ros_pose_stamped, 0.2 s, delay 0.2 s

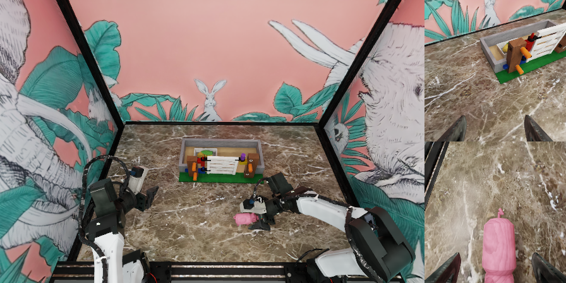R 188 -88 59, -8 69 -72, 100 9 -2, 82. L 253 290 195, 79 -37 -49, -42 -91 0, 64. Camera -106 61 884, 64 0 -77, 1 -100 1
right_pose: {position: {x: 0.1883, y: -0.0878, z: 0.0588}, orientation: {x: -0.630, y: -0.681, z: -0.243, w: 0.283}}
right_gripper: {position: 0.0820}
left_pose: {position: {x: 0.2527, y: 0.2901, z: 0.1947}, orientation: {x: 0.842, y: -0.187, z: 0.494, w: 0.109}}
left_gripper: {position: 0.0643}

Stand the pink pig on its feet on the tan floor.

right_pose: {position: {x: 0.1912, y: -0.0787, z: 0.0482}, orientation: {x: -0.633, y: -0.681, z: -0.249, w: 0.273}}
right_gripper: {position: 0.0811}
left_pose: {position: {x: 0.2525, y: 0.2900, z: 0.1946}, orientation: {x: 0.842, y: -0.187, z: 0.494, w: 0.109}}
left_gripper: {position: 0.0648}
